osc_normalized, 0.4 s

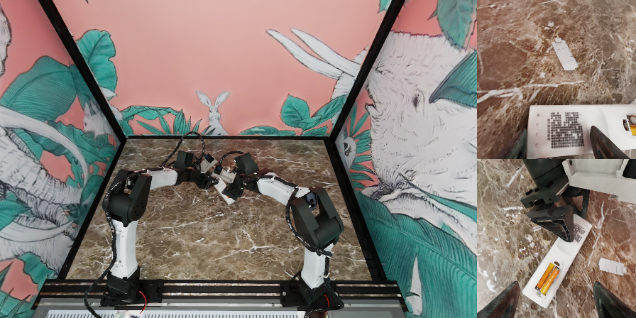R 383 -10 95, 35 55 -76, 92 -35 17, 77. L 463 66 26, 34 -68 -65, -79 -58 20, 64. Camera -119 -57 880, 63 0 -77, 1 -100 0

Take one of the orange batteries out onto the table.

[0.064, 0.038, -0.103, 0.058, 0.156, -0.407, -0.70, 0.000, 0.000, 0.000, 0.000, 0.000, 0.000, -0.39]
